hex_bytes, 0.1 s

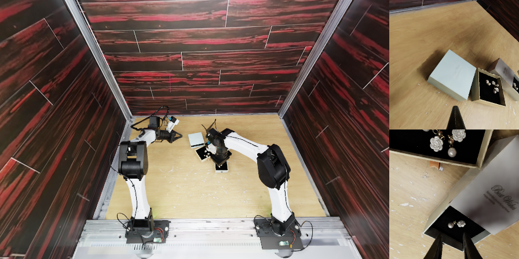R 124 835 427, 2 100 -3, 78 1 62, 27. L -107 792 593, 81 51 30, 54 -43 -72, 0. Camera 892, -2 78 63, 100 3 0

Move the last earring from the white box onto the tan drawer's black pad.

7F37FE819800800800B7A800800800800800800FFF
